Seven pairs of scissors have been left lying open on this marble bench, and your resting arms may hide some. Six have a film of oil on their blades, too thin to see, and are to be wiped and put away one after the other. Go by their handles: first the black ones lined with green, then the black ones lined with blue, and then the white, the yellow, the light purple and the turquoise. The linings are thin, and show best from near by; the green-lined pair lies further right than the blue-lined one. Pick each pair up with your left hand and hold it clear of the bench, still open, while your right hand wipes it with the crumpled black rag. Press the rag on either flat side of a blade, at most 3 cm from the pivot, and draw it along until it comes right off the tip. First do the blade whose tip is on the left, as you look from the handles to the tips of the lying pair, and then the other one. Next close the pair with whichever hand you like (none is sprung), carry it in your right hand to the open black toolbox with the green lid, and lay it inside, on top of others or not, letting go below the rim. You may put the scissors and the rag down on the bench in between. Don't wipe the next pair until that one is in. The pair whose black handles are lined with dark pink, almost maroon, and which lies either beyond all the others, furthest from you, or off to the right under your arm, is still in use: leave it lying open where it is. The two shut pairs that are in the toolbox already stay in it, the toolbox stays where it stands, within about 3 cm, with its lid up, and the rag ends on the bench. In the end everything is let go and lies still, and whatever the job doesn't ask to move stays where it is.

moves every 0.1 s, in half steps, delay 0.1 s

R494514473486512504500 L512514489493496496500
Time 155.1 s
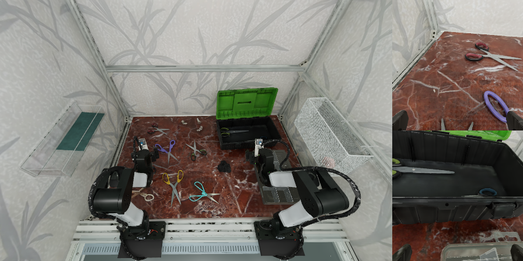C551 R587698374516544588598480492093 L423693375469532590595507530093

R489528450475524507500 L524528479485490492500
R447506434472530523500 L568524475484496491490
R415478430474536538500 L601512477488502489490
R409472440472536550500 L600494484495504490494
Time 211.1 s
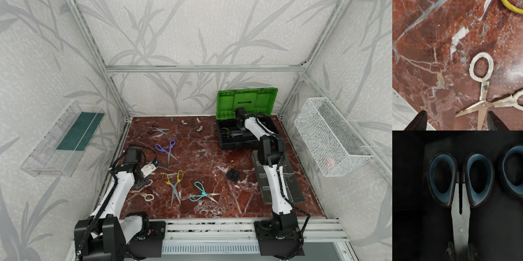C551 R590713418551578535507537407012 L424699332483594530563533430056

hold
hold
R497500503502498504514
R492500506503496505513
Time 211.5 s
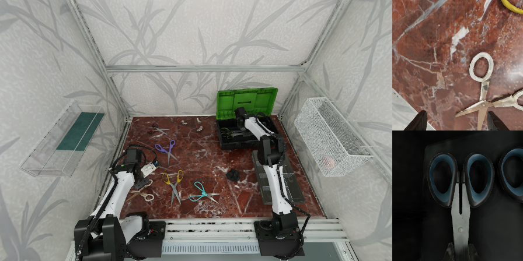C551 R590713418552578535507537407012 L424699332483594530563533430056

R492500506503496505511
R490500505503496505500
R492478500505496507500
R493454499509498505500
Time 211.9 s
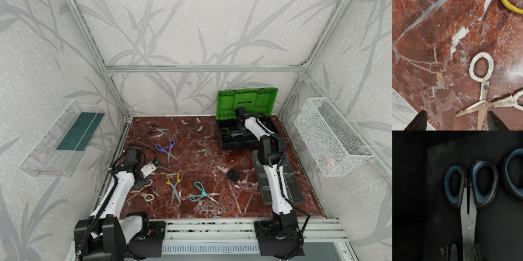C551 R591713419552578536507538408024 L424699332483594530563533430056

R488418495509492508500
R483380495512486511500
R467364468499466510512
R452370436483446507512
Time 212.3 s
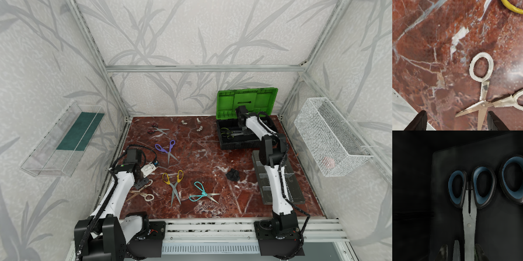C551 R591706418551577538508540409026 L424699332483594530563533430056

R430408392460420502527
R416442369448400499521
R398466359443386498528
R393476359445378499518
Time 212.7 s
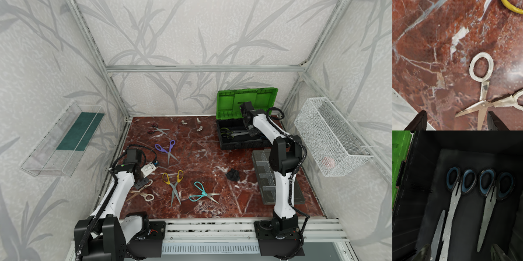C551 R586691402540583538537523410059 L424699332483594530563533430056

R391480370456374501521
R391482379466372502513
R391492379475370504513
R388500379481368507507
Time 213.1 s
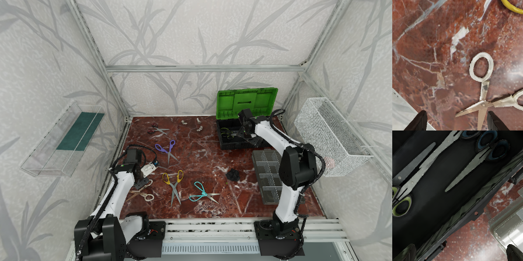C551 R574689382522591534581502441086 L424699332483594530563533430056

R389514375486366509505
R391522373491366510500
R395530371495368512500
R398530374498372514500
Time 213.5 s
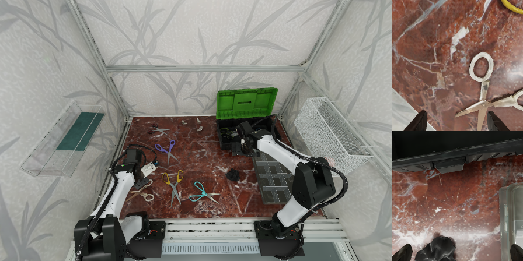C551 R562693361503595529600497498092 L424699332483594530563533430056

R424528392498400511500
R451522411496428507500
R467510447499456507500
R474502469499474510500
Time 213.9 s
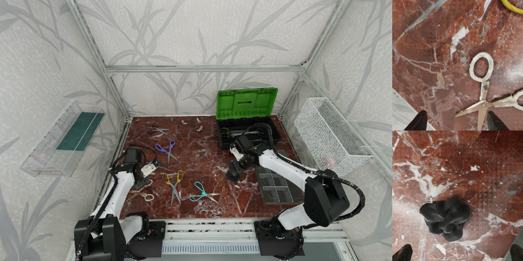C551 R556698345493597524591496542092 L424699332483594530563533430056

R475496483499484513500
R475496486499488513500
R475496486499488513500
R475496486499490513500
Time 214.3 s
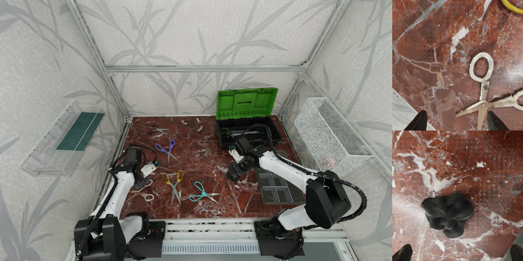C551 R555698344493597524589495546092 L424699332483594530563533430056

R479496487498492511500
R484498491498494509500
R490500494498496506500
R496502496
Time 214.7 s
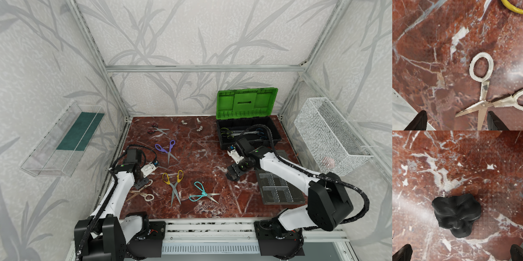C551 R553698343487596523587500549092 L424699332483594530563533430056

hold
hold
hold
hold
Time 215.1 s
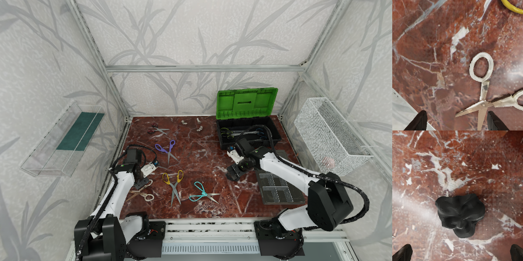C551 R552698342486596522587501550092 L424699332483594530563533430056

R503520505495504493500 L509520502489504501500
R503542508487508488500 L517540505476510500500
R502572510476508482500 L527564506460516499500
R501592511469508478500 L533576508453520498500
R496578513475506480500 L524568506459514498500
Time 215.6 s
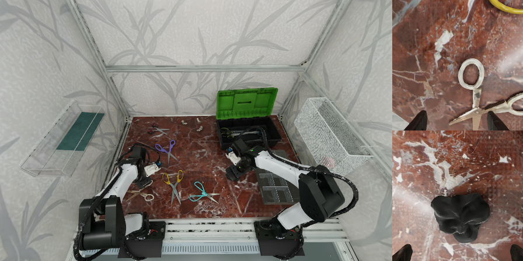C551 R552706342491599514587501550092 L427706333485598515559521422056

R498562511481506486500 L516556503469508499500
R499544510487504488500 L507542498476504500500
R502536510490504491500 L505536494479502500500
R503530505491504489500 L504530490482502500500
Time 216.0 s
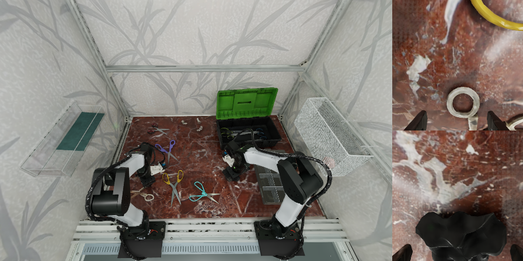C551 R551716343497600503587501549092 L429716335486599498557506418056

R504524504492504491500 L505526486483502501500
R506520502494504492500 L505520483486502501500
R508524500491504492500 L505522480486502501500
R508524497491502492460 L504522477489502501460
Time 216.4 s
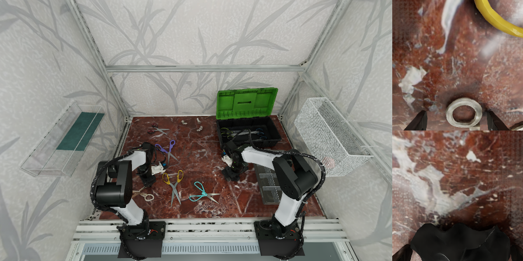C551 R551718344499600501587501549092 L429718335486599493556502417056

R510522498494502492460 L504520477490502499460
R510522495493502493460 L503518481493502502461
R511522494493504493460 L503518481493502502467
R511522494493504493460 L502518480492502500467
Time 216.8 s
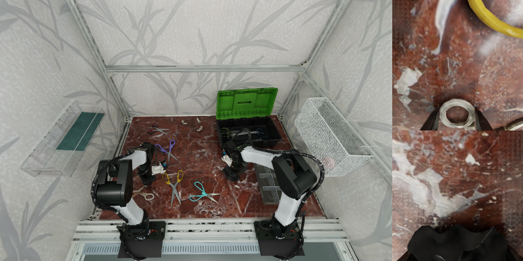C551 R551718344499600501587500549077 L429718334486599491556500417034

R511524494493504493490 L503518481492502500467
R499496504506504502490 L505494483506496500490
R487468515518506513490 L505468486517492499490
R472428526537510530490 L519440485531476495490
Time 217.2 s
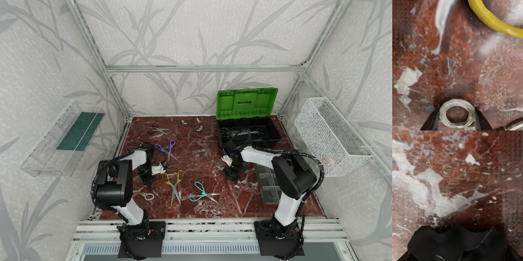C551 R551718344499600501587500549077 L429717334486599493556502417034

R457388534552512547490 L533418487538462491490
R444364530566514567490 L569434495525430484490
R432360522575514581490 L596464497504402477490
R436372512577516588490 L614486510487382472490
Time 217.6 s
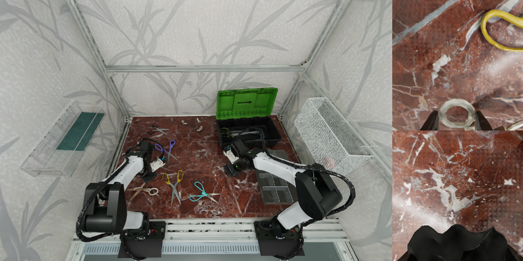C551 R547703346478594528588507546077 L435705337489599512571516431034

R433370515583516593490 L615490522484368473490
R438364525585518597490 L613488523480362477490
R441352530588520600490 L612486519478360480490
R447384523568512580490 L611486516472362483490
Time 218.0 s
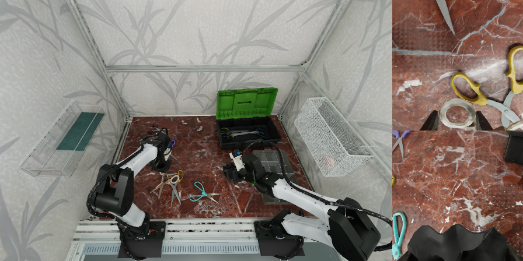C551 R540694342450564558585525547077 L454702345499600506598503480034

R457416512547504558490 L610486515469362486490
R473428516535504539490 L608486514464362489490
R483436519526504528490 L607486512461364492490
R490442520520506520490 L603488511459370495490
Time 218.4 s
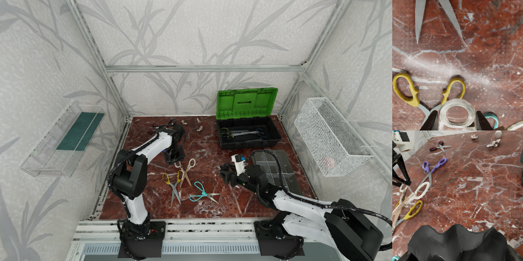C551 R535689342438541567578534552077 L473699353508600499591493541034

R494452519515506516490 L600490511459376498490
R497460516512506513490 L579496514469404499490
R498464514511504512490 L556500518482432502490
R498470511509504511490 L525504499486460504490
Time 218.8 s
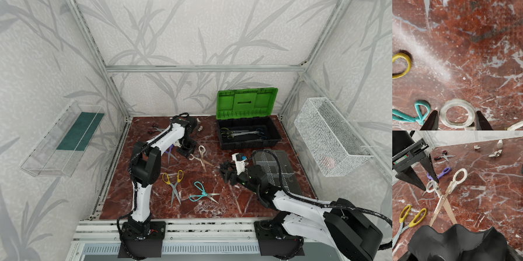C551 R534686343437535569577536553077 L490697362515599495557495582034

R498478509507502507490 L506504487488476505490
R500486506504502504490 L497508476488488505490
R500494503 L497508476488492505490
L497508476488496505490
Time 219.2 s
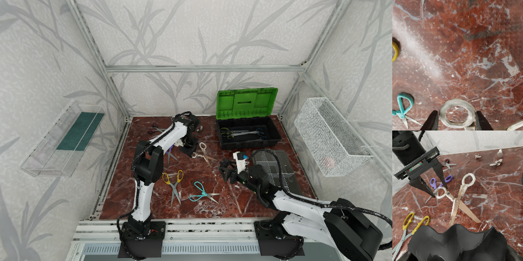C551 R533683344436530571576537553077 L493697364516599496547496588034

L497508476488498505490
L499506480490500505490
L499504486493500502490
L500502492
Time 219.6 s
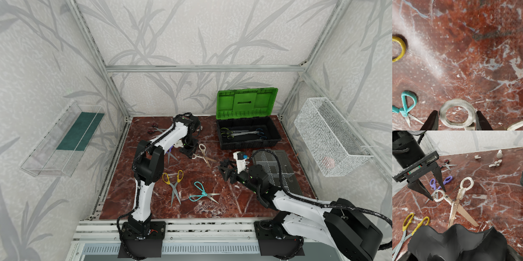C551 R533683344436530571577537553077 L492697362514599493545500589034

hold
hold
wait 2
R483502519496500496490
R464506537493498493490
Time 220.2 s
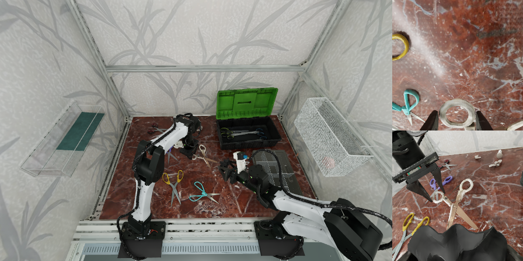C551 R533683344437530571577537553077 L492697361514599491545501589034

R445506556493498493490
R438506560493496493490
R437506559494496495490
R435500560
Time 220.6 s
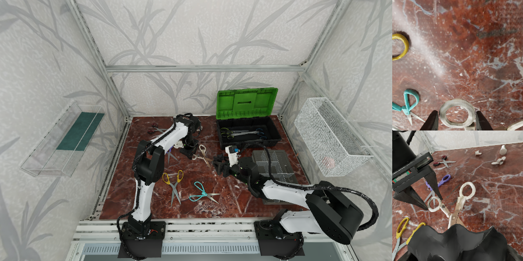C551 R525684353437536569578536551077 L492697361514599491545501589034

R435504558
R438506555497496497490
R450520547496498496490
R460532539494498495490
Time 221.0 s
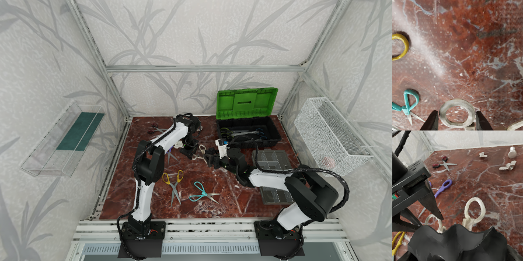C551 R515685363437538568578536552077 L492697361514599491545501589034

R481546518491498492490
R496550504490500491490
R514530491495498490490
R525526484498498490490
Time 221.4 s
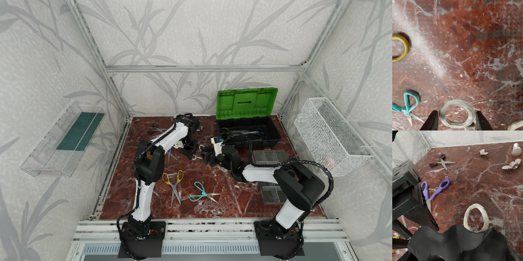C551 R512689367438540567578536551077 L492698361514599491545502589034

R533524475505496483490
R538524467509492475490
R542522465511490472490 L503498500
R543522466514488469490
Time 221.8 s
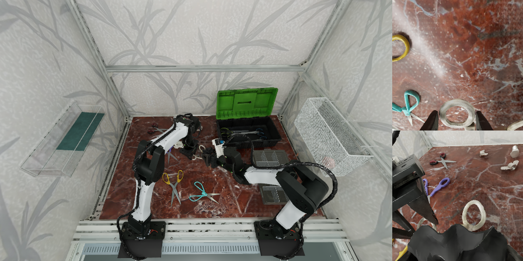C551 R514689365438539568578531554077 L492698361514599491545502589034

R552522469510494474490
R556522470505498480490
R562512470504502487490
R565502472502506491490
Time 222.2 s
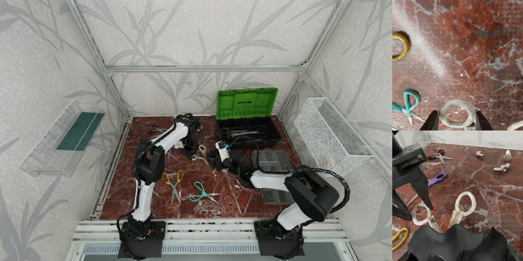C551 R521689361439540569579521558077 L493698361514599491545502589034

R529484480507500495490
R490466491510492498490
R451478504508486497490
R424486513507482495490
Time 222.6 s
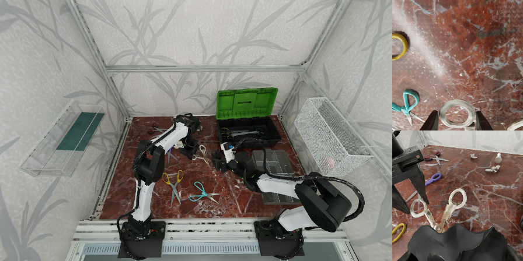C551 R525686359440538571580518557077 L493698361514599491545501589034

R410498516505480494490
R417522515501482490490
R426532511499484489490
R452542506497488489490
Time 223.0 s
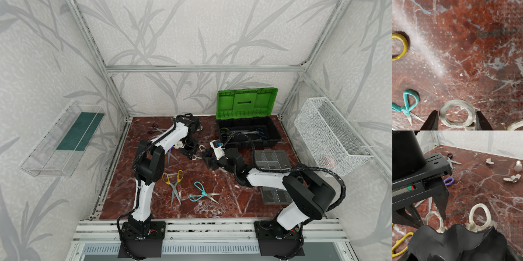C551 R512686362435538566575516564077 L493698361514599491545502589034

R474548499495492488490
R499534483495494490490
R507526471495494493490 L501496501
R516526458493494493490 L503494500
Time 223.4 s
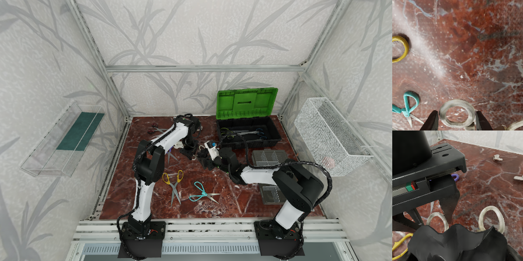C551 R508689363435540564574514566077 L492698361513599491545502589034

R522524445491496495490 L503494500
R528526439488496495490 L504494501
R528524439487496496490 L501494501
R529526440487496496490 L501494501
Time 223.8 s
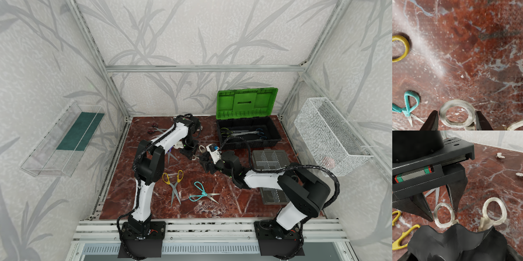C551 R510689357433540563572515567077 L492698361513599491545502589034

R529526440487496496490 L503496503
R530518439491494498490 L503496503
R528510442494494498490 L500496503
R524504449496494499490 L500496503
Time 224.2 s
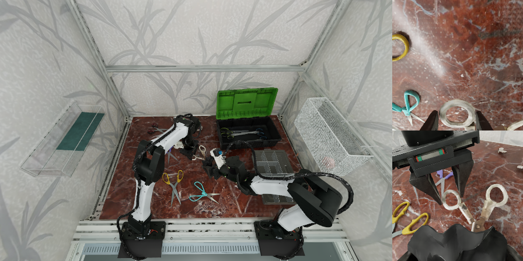C551 R514689350432540562571517568077 L493698361514599491545502589034

R519484455502494504490
R519464461505496510490
R514472469505496507490
R507486480
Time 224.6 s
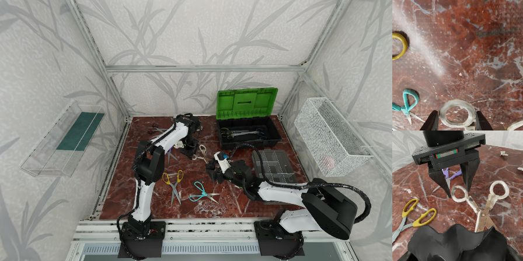C551 R517684344429535562569517570077 L493698361514599491545501589034

R504510487
R504520487494498498490
R502520489494498498490
R502518489494498498490
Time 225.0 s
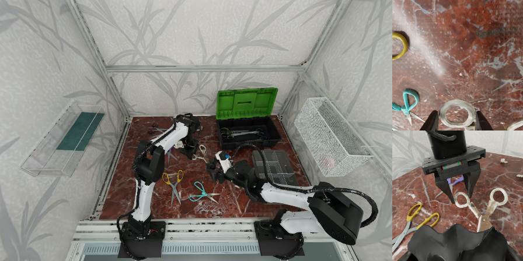C551 R517682344429533562569517570077 L493698361514599491545501589034

R502512491
R501508496
R501506496
hold
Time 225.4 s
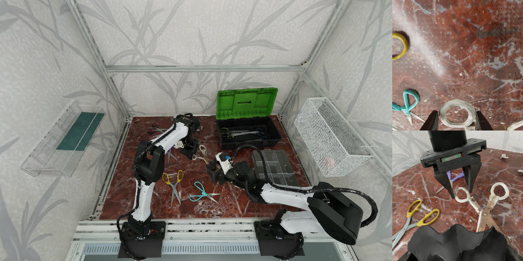C551 R517683343429535561569518570077 L493698361514599491545501589034

hold
hold
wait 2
R519540485482494476490 L515518522512504495490
R539580468463490451490 L531534546525508487490
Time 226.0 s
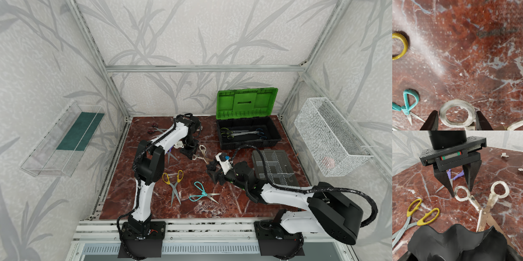C551 R518685342429536561569518570077 L493698361515599491545501589034

R569594468445494427490 L532566545523508489490
R592588478435500410490 L530590535518508492490
R610588475428502398490 L519590514504506498490
R625602464418500387490 L507590498492504506490
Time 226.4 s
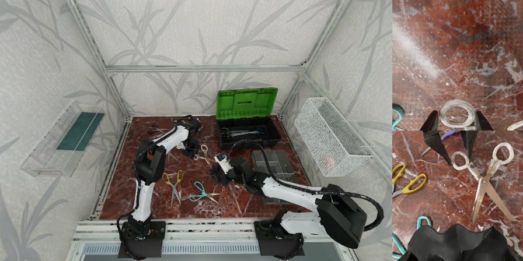C551 R525693341444567548573513567077 L495705365519598498547493588034

R626616455414498389490 L500588494486502509490
R622610451415498394490 L498586490484502509490
R586590461433498425490 L500564494488502508490
R548574473452498452490 L501546499493502505490
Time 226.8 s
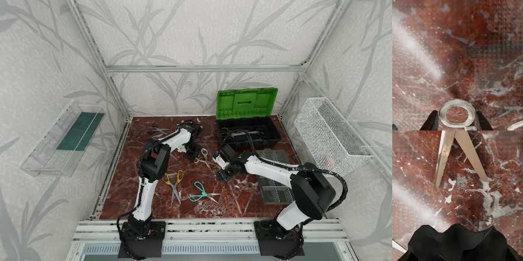C551 R537708340485597517578501563077 L495714364516599493547498588034

R527558481469498472490 L504530501497502503516
R516548491478498480490 L503526500497502503516
R514530494485498487490 L503526500497502503514
R515516492488498489490 L504526501
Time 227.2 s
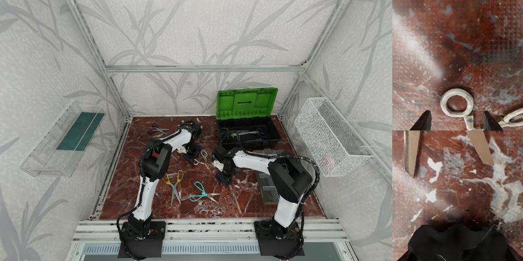C551 R539717339498600502578500563077 L495715364515599492547500588048

R518506492491498492517 L503504511508506500500
R516506491491498492517 L501480520518510498500
R516506491491498492515 L488442511535532497500
R516506491491498492500 L474414493545552497500
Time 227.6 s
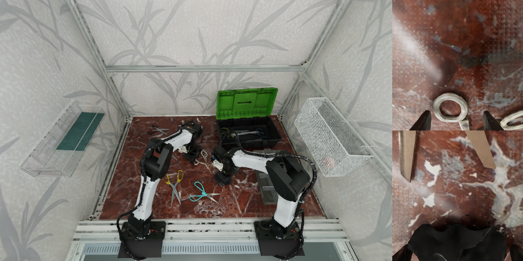C551 R539718339499600502578500563092 L496717365515599495551497586048

R504486501500498503500 L457406467552580501500
R491464510512498513500 L451416459556600507500
R466426529530494529500 L444446445552610517505
R446390543545488546500 L440466438548616524505
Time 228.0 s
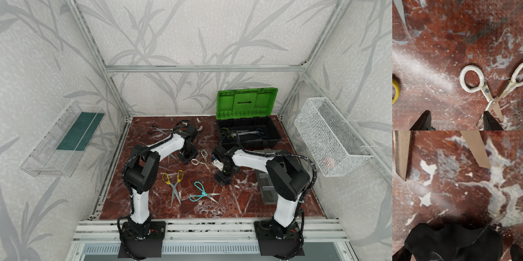C551 R539716340498600503578500563092 L488705357515598509578482560049

R413382570560482559487 L443472438544612526500
R390392587568478566487 L443468441541608526500
R386416592569478561483 L459472450532584518500
R389424591567480557490 L470480455520560510500
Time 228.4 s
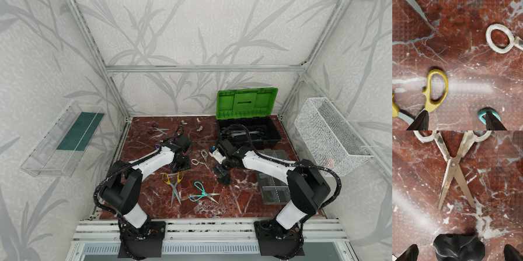C551 R529702350473592528573500568077 L479702344512598518599486510053

R419446564549488541491 L484490475512536505500
R443464540533494529500 L492496491507520504500
R464478519519498517500 L497498497506510502500
R475486510511498512500 L496498499506506500500
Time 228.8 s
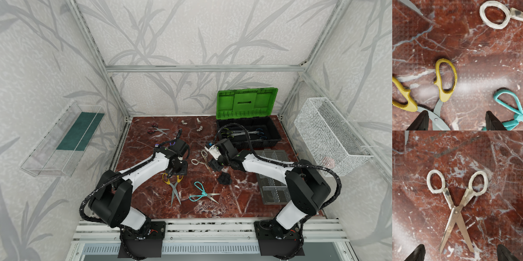C551 R521698358459580544571498571067 L476700340513597520599489490053

R479486508509498511500 L496498499506504500500
R482488508508498509500 L496498499
R483488507508498509500 L499494504
R485490505506498508500 L499492507
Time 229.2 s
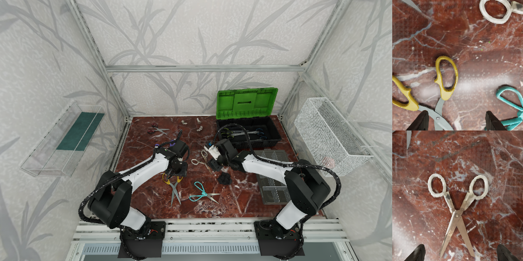C551 R520697359457579545570498571067 L476701339512597520599490488053

R486490504506498508500 L500496508
R489492501503498505500 L499500504
R492494500
R496496499
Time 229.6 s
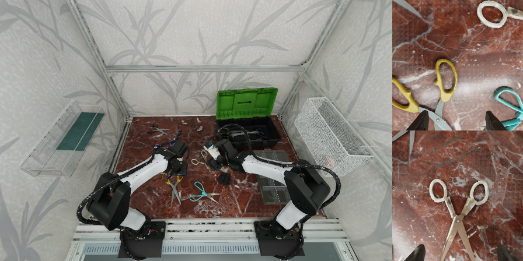C551 R518696359455576547570497571067 L476700340513597522599489487053

hold
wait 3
R500520500496500496500
R499542501491500492500
R497570503485500487495
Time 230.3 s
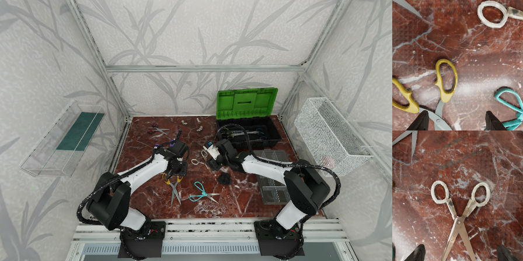C551 R518697359455576546570498572067 L476700340513597522599489487053

R493582505484498485495
R492558509488498489500
R491542510491498492500
R491532510494500495500
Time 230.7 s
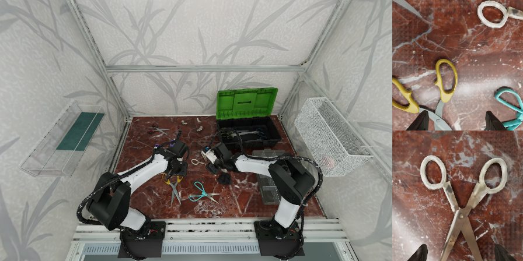C551 R518711358461584538569500572062 L476700340513597522599489487053

R492522509496500496500
R496526504494500495500
R496522507496500496500
R495516509
